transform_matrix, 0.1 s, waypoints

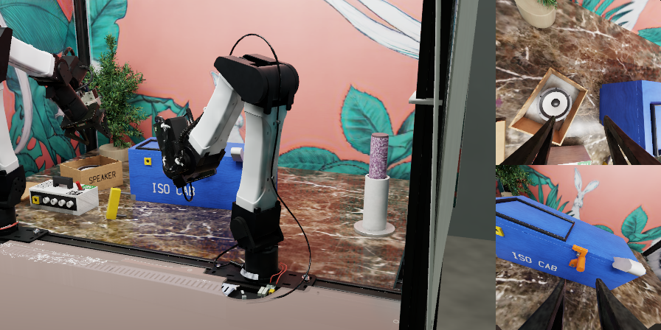R 261 -65 129, 96 13 -25, 21 -91 34, 41. L 365 296 143, 54 -20 -82, 12 -94 31, 68. Camera -973 -642 518, 90 34 -27, 35 -94 0
right matrix: 0.187 0.211 0.959 0.261 0.384 -0.915 0.127 -0.065 0.904 0.345 -0.252 0.129; gripper: 0.041
left matrix: 0.832 0.118 0.542 0.365 0.262 -0.945 -0.197 0.296 0.489 0.306 -0.817 0.143; gripper: 0.068

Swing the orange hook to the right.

right matrix: 0.185 0.208 0.961 0.261 0.384 -0.915 0.124 -0.065 0.904 0.346 -0.249 0.130; gripper: 0.040
left matrix: 0.824 0.428 0.371 0.337 0.507 -0.849 -0.148 0.296 0.252 0.310 -0.917 0.130; gripper: 0.086
